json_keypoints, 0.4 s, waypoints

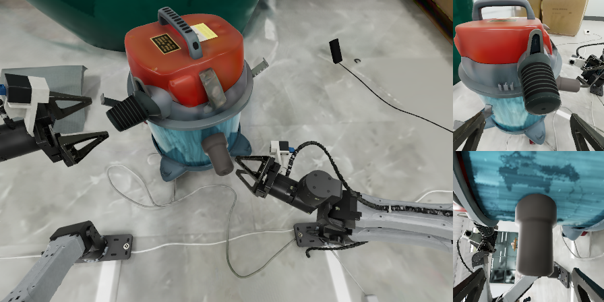R 142 -69 228, 53 84 -4, 7 -9 -99, 93. L 195 229 374, 49 -85 -19, -87 -49 -3, 93. Camera -83 -1 727, 48 -7 -87, -7 -100 4
{"right": {"points": [78.3, -170.8, 232.3, 138.3, -64.4, 284.1, 146.5, -74.5, 171.7]}, "left": {"points": [136.1, 330.7, 397.2, 145.7, 200.6, 372.7, 244.1, 256.6, 375.8]}}

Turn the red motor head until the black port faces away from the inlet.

{"right": {"points": [64.8, -157.6, 222.5, 143.4, -66.1, 277.6, 145.8, -70.0, 164.5]}, "left": {"points": [134.7, 327.9, 395.3, 132.5, 197.6, 370.7, 235.1, 245.2, 369.2]}}
